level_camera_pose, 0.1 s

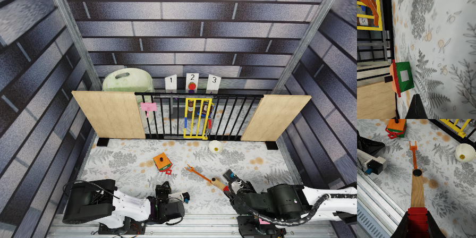R 203 696 215, -39 77 50, 75 -5 66, 23. L -49 849 297, 11 46 88, 5 88 -47, 0. Camera 886, 1 77 64, 100 -1 0
R551674304461577550575495566023 L488712324511546588505588453000

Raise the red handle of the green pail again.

R551674304460577550575496566000 L489712324511546588506588453000
